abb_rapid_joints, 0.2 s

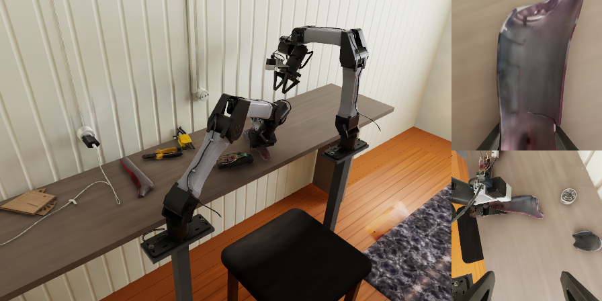R joints 2 95 89 -82 -34 -68, 296 -291 201, -1 58 -82, 94 -27 -21, 72. L joints -74 143 120 -49 -26 -51, 223 -109 19, 50 -14 -85, -33 -94 -4, 45. Camera -690 751 803, 67 -51 -54, -61 -80 0
T_ROB_R: MoveAbsJ [1.7,95.1,88.8,-82.5,-34.5,-68.0], vmax, fine, tool0;
T_ROB_R: g_MoveTo 71.6;
T_ROB_L: MoveAbsJ [-74.3,143.1,120.1,-48.9,-26.2,-50.8], vmax, fine, tool0;
T_ROB_L: g_MoveTo 45.1;

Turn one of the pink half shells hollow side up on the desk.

T_ROB_R: MoveAbsJ [1.8,95.4,89.0,-82.5,-34.5,-68.0], vmax, fine, tool0;
T_ROB_R: g_MoveTo 71.5;
T_ROB_L: MoveAbsJ [-74.2,142.6,120.1,-49.0,-26.0,-51.2], vmax, fine, tool0;
T_ROB_L: g_MoveTo 0.5;
